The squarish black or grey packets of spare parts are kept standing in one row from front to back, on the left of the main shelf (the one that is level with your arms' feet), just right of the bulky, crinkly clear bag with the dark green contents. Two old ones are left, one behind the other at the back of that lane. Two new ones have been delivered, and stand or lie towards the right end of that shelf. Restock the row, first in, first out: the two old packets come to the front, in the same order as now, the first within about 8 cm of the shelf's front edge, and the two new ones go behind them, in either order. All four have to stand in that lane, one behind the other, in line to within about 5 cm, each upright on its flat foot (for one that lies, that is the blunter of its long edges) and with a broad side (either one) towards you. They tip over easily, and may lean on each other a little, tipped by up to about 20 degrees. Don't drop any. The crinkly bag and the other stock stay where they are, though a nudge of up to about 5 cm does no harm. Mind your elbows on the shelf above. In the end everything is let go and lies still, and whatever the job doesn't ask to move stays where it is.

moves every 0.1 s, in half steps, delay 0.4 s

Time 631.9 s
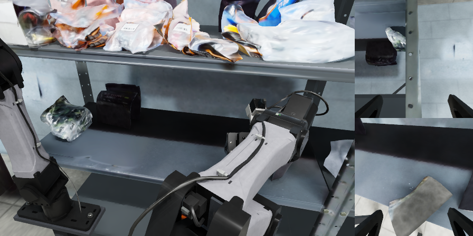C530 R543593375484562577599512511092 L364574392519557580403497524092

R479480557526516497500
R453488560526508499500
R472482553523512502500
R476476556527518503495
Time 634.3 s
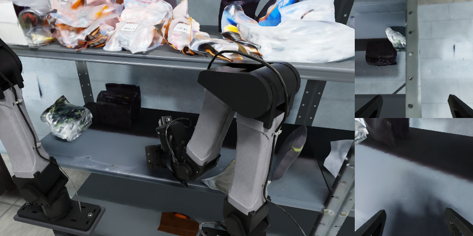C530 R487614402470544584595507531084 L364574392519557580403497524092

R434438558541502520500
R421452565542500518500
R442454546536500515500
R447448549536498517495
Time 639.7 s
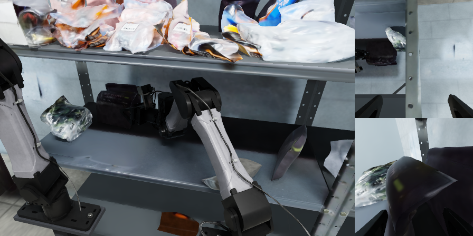C530 R449608460412499548547518586079 L364574392519557580403497524092

R489528496493502493460
R491526498493502493460
R491524498493502493463
R493524497493502493464
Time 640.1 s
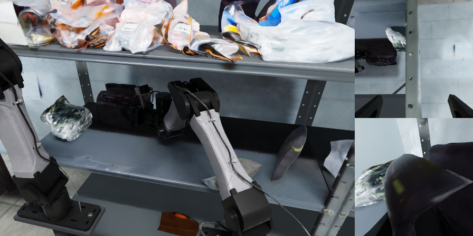C530 R448609460412501547546519587051 L364574392519557580403497524092

R495524497493502493464
R497524496493502495490
R498522498493500495490
R500522498493500495490
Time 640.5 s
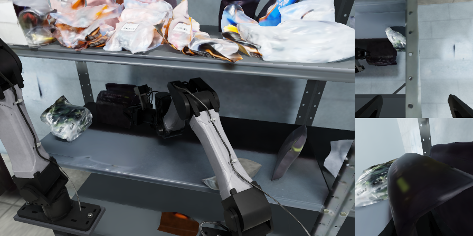C530 R447609460412501547546519587037 L364574392519557580403497524092

R500508498493500495490
R502494498493500497490
R502478498493500497490
R502462498493500497490
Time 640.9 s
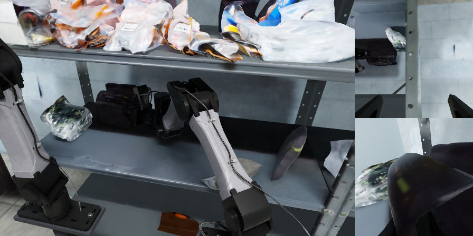C530 R447609460412501547547518587037 L364574392519557580403497524092

R501464496493500497490
R501468496
R503470495
R505470495
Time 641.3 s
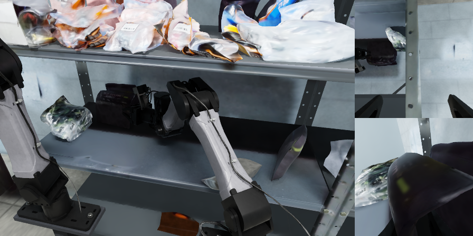C530 R447609460412503547547519586037 L364574392519557580403497524092

R505470495
R503470495
R503470495
R503474495505498503490
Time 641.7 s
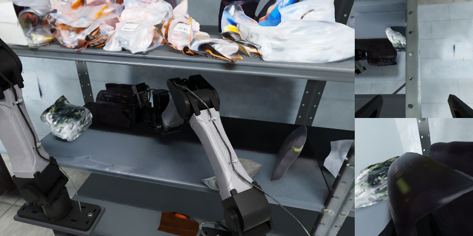C530 R446608461412506548548520585037 L364574392519557580403497524092

R504474497507498505490
R504472499507498505490
R502472500507498505490
R502472502507498505490
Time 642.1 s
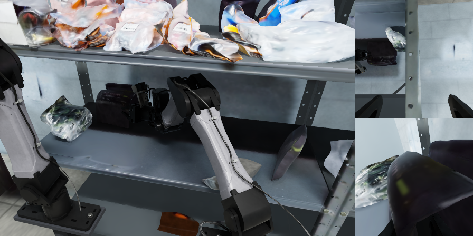C530 R446609460413508548548522585037 L364574392519557580403497524092

R502472502507498505490
R502472502507498505490
R500474502507498505490
R500474500507498505490
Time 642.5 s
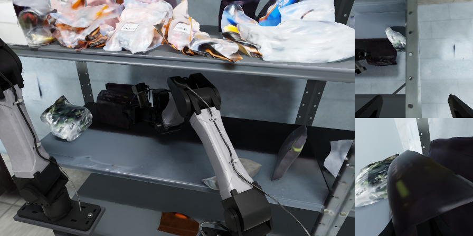C530 R446609460413509548549523584036 L364574392519557580403497524092

R498474500509498504490
R498474500509498504490
R498476500509498504490
R499476504509500504490
R501476504507502505490
R501476506507502505490
R501476506507502505490
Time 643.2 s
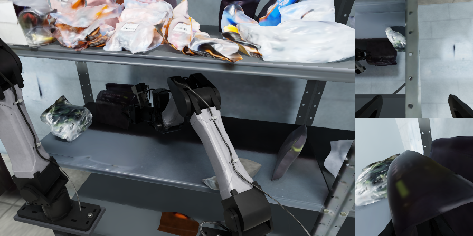C530 R446609459412509547547523585036 L364574392519557580403497524092

R501478506507502503490
R501482506505502503490
R501488504
R501494504
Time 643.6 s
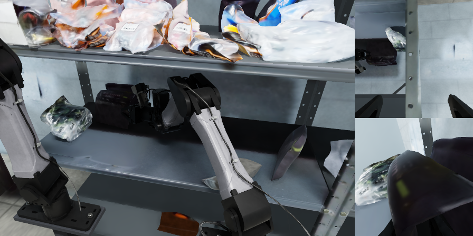C530 R446608459412508546547522586036 L364574392519557580403497524092

R501498504
R501500504
R501502504
R504502477
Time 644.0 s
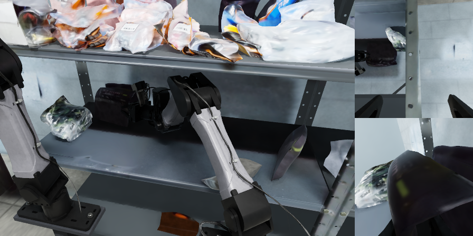C530 R446606459412506546546521586036 L364574392519557580403497524092

R508504449500502498490
R503504424503502504490
R495500413508502509490
R484498422513500512490
R477496417513500516490
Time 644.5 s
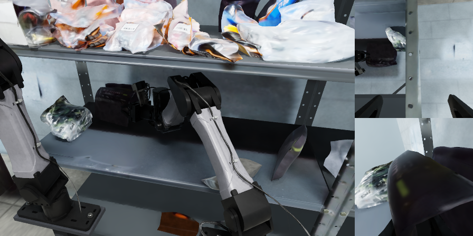C530 R447606458412506547547521586036 L364574392519557580403497524092

R477492417514502518490
R482490422514504518490
R482486420513504514490
R484484420510504510490
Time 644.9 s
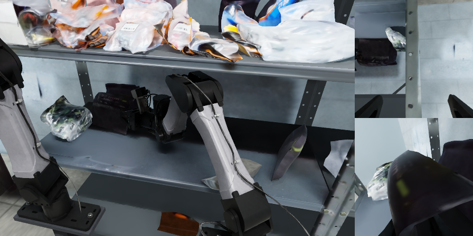C530 R447607447412504547547521586036 L364574392519557580403497524092

R489488425507506507490
R489492423504506501490
R489498425504506497490
R490502431503506495490
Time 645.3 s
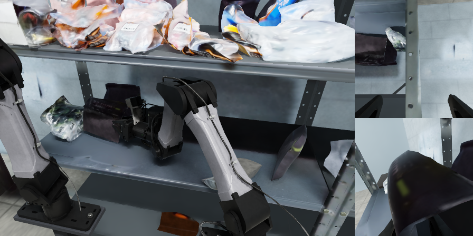C530 R443607432411496546544520587036 L364574392519557580403497524092

R493506442503506495490
R495508454505508493490
R501510463505508493490
R500508469507506493490
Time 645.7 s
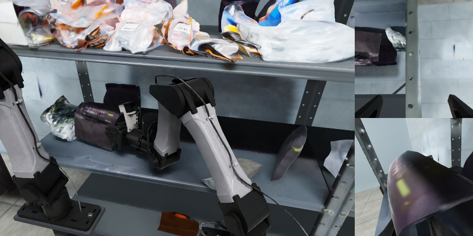C530 R441606421411496546544520587036 L364574392519557580403497524092

R501508475505506495490
R502514479505504493490
R502520479502504491490
R502524479502502491490
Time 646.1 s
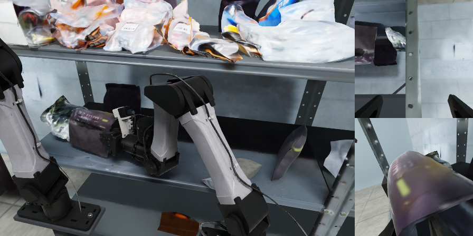C530 R438606412412499547545521587036 L364574392519557580403497524092

R500526480502502489490
R500528480502502489490
R501526484502502491490
R502524487500502492490
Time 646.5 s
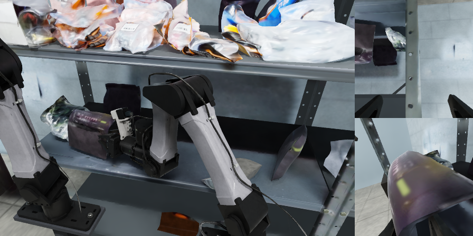C530 R438606409412500548547520586036 L364574392519557580403497524092

R504522489500502492490
R504522489500502492490
R504522489500500492490
R502522489500500492490
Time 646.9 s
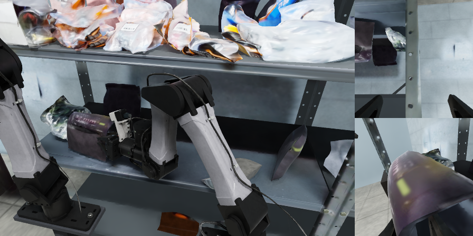C530 R438607408412501548547519586036 L364574392519557580403497524092

R502520489501500494490
R501516494
R501512496
R502510500
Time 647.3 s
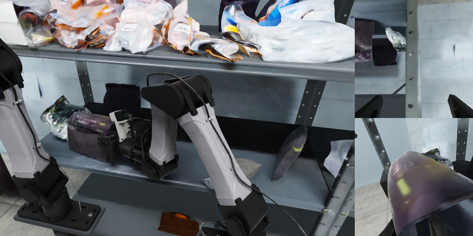C530 R438607408413502549548519586036 L364574392519557580403497524092

R502510500
R500508500
R500508500
R500508500
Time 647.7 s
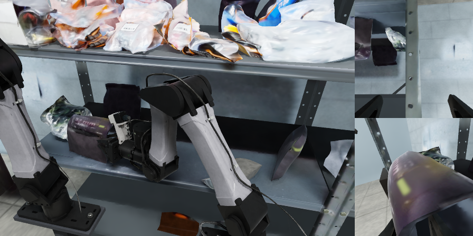C530 R438608407413503548548517586036 L364574392519557580403497524092

R500508500
R500508500
R500508500
R500506500
R500506500
R500506500
R500506500
R500504500
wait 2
R500500500500500500529
R500502500500500500529
R500502500500500500524
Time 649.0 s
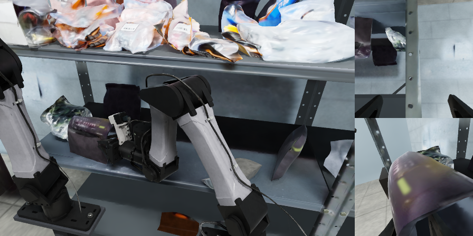C530 R438609407413504549549517586036 L364574392519557580403497524092

R500516500495500495500
R500524500493500493500
R500524500492500491500
R500524500493500493500
R526518489489506488500
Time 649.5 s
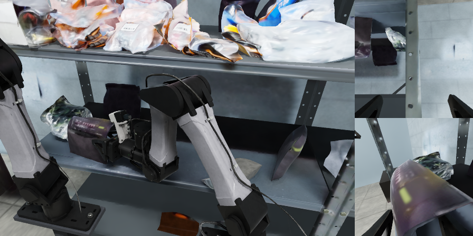C530 R438606407413499549548515586063 L364574392519557580403497524092

R553510477487512484500
R560502474489514484500
R558486482500528488500
R553490491507538486500
R558510493507548482500
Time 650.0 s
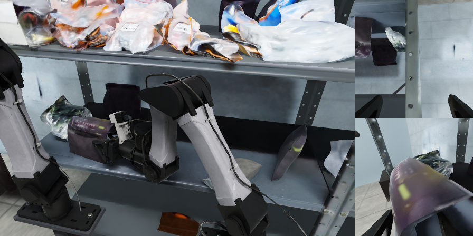C530 R440609405413503549549517585063 L364574392519557580403497524092

R560512496510552480500
R567500517513558483500
R570492533516562487500
R571488559516562491500
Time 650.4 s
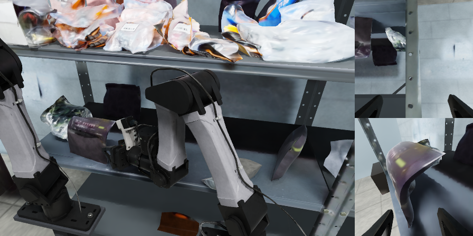C530 R447611402419512557558516579063 L364574392519557580403497524092

R570490576517562493500
R554490565513546495500
R539488574514536499500
R536482587515530503500
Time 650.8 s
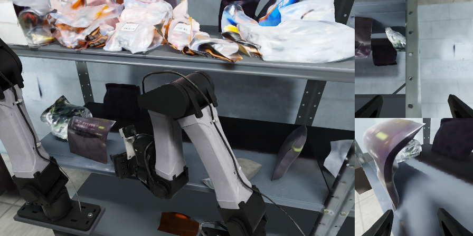C530 R455617401439520577579506561063 L364574392519557580403497524092

R533482602517528505500
R526482580515522503500
R517478576513514505508
R512476579516508507508
